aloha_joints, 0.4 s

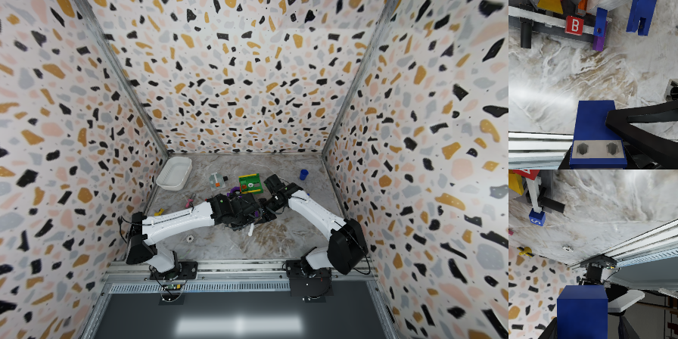R joints 33 80 62 -57 -44 96, 172 -57 179, -20 69 -69, -86 -46 -21, 46. L joints -67 94 85 -60 -7 -90, 160 -33 188, 26 -30 -92, 35 -86 38, 32. Camera -138 -48 898, 64 -2 -77, -1 -100 1
[-1.171, 1.639, 1.484, -1.044, -0.118, -1.575, 0.34, 0.571, 1.403, 1.091, -0.991, -0.773, 1.668, 0.49]

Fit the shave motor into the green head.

[-1.173, 1.644, 1.495, -1.055, -0.114, -1.569, 0.00, 0.573, 1.412, 1.087, -0.974, -0.753, 1.684, 0.51]
